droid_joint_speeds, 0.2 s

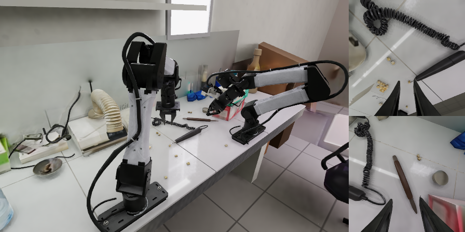R joints 17 35 17 -34 1 -5, 196 -250 67, 60 18 -78, 36 -93 6, 49. L joints -53 113 88 -62 0 -12, 230 0 79, 4 -6 -100, -66 -76 2, 24. Camera -350 476 519, 66 -58 -48, -65 -76 2

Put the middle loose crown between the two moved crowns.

[0.00, 0.00, 0.00, 0.00, 0.00, 0.00, 0.47, 0.11, 0.12, 0.12, 0.02, 0.01, -0.22, 0.74]
